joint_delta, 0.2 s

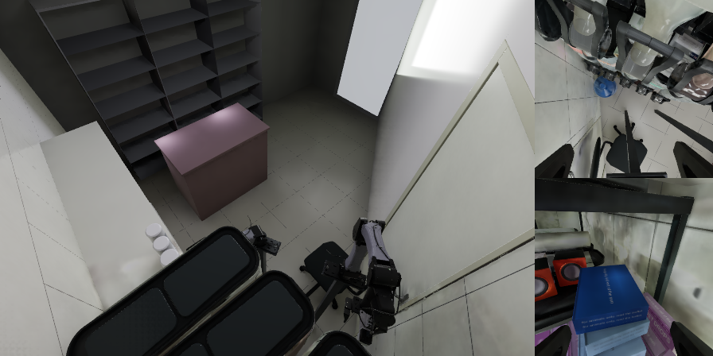R joints -38 159 78 68 -73 -16, 483 -400 168, 82 57 -6, 57 -82 5, 92. L joints 13 78 98 -84 7 11, 278 273 514, 44 -2 -90, -1 -100 1, 92. Camera 554 42 1526, -59 -25 -77, -39 92 0

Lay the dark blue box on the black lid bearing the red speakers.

R527511521488520520500
